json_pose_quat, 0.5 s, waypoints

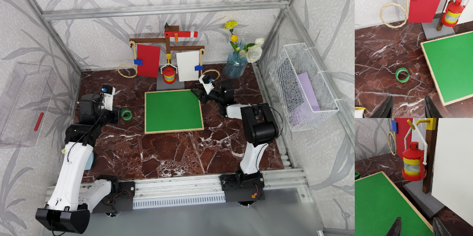R 459 -119 151, 60 78 -18, 79 -61 -2, 40. L 298 242 272, 74 -20 -64, -26 -96 0, 39. Camera -135 4 987, 45 -2 -89, -7 -100 -1
{"right": {"position": [0.459, -0.119, 0.151], "rotation": [0.287, -0.693, -0.332, -0.572], "gripper": 0.040}, "left": {"position": [0.298, 0.242, 0.272], "rotation": [0.055, 0.898, -0.122, 0.420], "gripper": 0.039}}

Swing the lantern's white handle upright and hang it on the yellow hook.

{"right": {"position": [0.457, -0.119, 0.163], "rotation": [0.287, -0.682, -0.338, -0.582]}, "left": {"position": [0.298, 0.242, 0.273], "rotation": [0.054, 0.898, -0.119, 0.421], "gripper": 0.040}}
